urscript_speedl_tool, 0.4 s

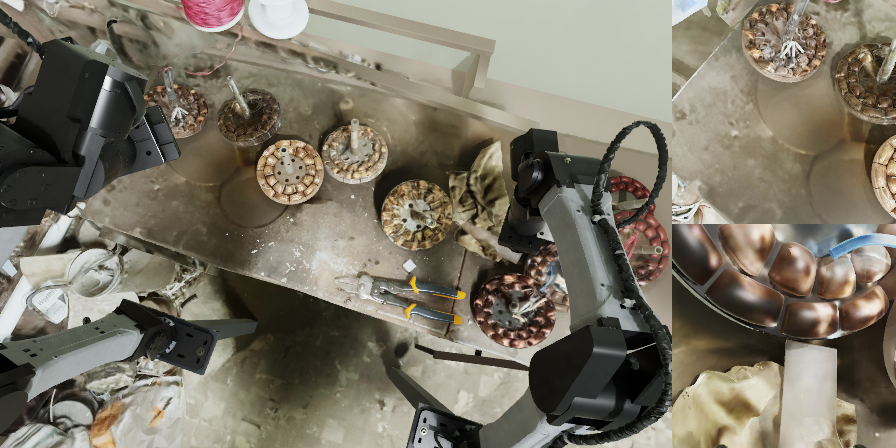R 353 673 144, 33 93 -14, -40 0 -92, 49. L -272 447 230, -22 79 57, 94 3 33, 87. Camera 762, 0 97 24, 100 -1 0

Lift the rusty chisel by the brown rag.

speedl(in_tool([0.000, 0.001, -0.002, -0.01, 0.00, 0.00]), a=5) # right
rq_move(124) # right
speedl(in_tool([0.000, -0.001, 0.000, 0.01, -0.01, 0.00]), a=5) # left
rq_move(15) # left
